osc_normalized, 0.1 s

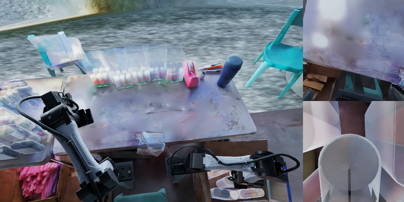R -84 -527 -227, -2 -25 -97, -100 8 0, 48. L 193 291 272, 40 10 -91, 25 -97 1, 91. Camera -148 -11 941, 52 -3 -85, -10 -99 -3

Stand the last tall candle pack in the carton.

[0.000, 0.001, -0.016, 0.006, 0.001, 0.003, 0.88, 0.000, 0.000, 0.000, 0.000, 0.000, 0.000, -1.00]
